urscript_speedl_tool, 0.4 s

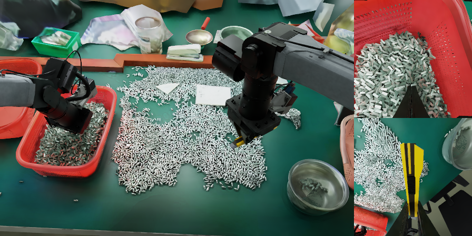R 148 539 408, 0 100 -1, 51 -1 -86, 18. L -268 650 531, 15 92 35, 92 -1 -38, 3. Camera 687, -1 76 65, 100 1 0

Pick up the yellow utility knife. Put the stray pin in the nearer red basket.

speedl(in_tool([0.000, 0.000, 0.000, 0.00, 0.00, 0.00]), a=5) # right
rq_move(255) # right
speedl(in_tool([-0.001, 0.001, 0.001, 0.00, 0.00, 0.00]), a=5) # left
rq_move(206) # left
